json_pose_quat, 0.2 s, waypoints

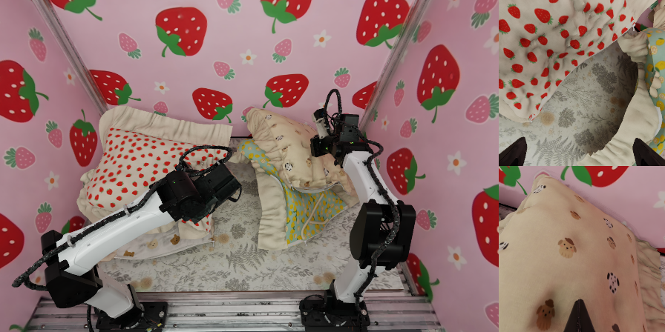R 502 -283 248, 76 28 -59, 35 -94 1, 0. L 259 59 274, 62 0 -78, 48 -79 38, 95. Camera -123 -48 876, 63 0 -78, -1 -100 0
{"right": {"position": [0.502, -0.283, 0.248], "rotation": [0.076, -0.875, -0.163, -0.449], "gripper": 0.000}, "left": {"position": [0.259, 0.059, 0.274], "rotation": [0.106, 0.893, 0.308, 0.311], "gripper": 0.095}}

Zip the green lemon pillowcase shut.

{"right": {"position": [0.507, -0.291, 0.248], "rotation": [0.070, -0.877, -0.143, -0.454]}, "left": {"position": [0.276, 0.025, 0.302], "rotation": [0.172, 0.858, 0.355, 0.331]}}
